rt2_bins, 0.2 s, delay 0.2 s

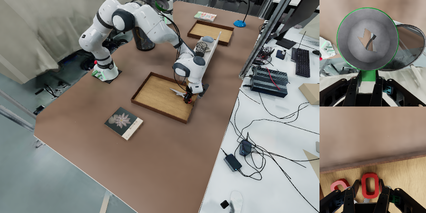R 694 -464 19, -2 1 -100, -8 -100 -1, 53. L 103 96 411, -53 -1 -85, -9 -99 7, 33. Camera 839 -1129 866, -29 49 -82, 87 49 -1

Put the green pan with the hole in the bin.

0 128 128 128 128 128 128 101 109 115 128 128 132 125 254
